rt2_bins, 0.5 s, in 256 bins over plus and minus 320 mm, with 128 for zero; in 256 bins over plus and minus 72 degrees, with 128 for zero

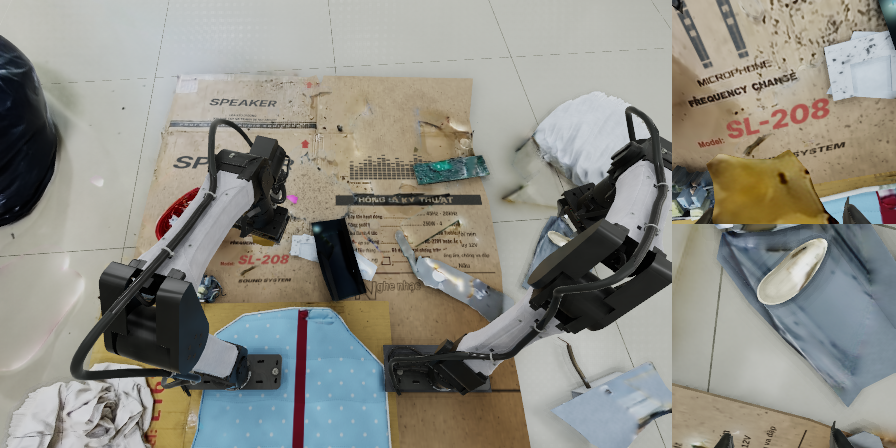R 298 -511 146, 3 -12 -99, -95 -30 1, 45. L 280 162 148, 1 9 -100, -30 -95 -9, 59. Camera -1 -2 834, 40 1 -92, 0 -100 -1

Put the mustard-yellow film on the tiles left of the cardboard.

0 128 128 128 128 128 128 129 133 185 130 125 130 174 107
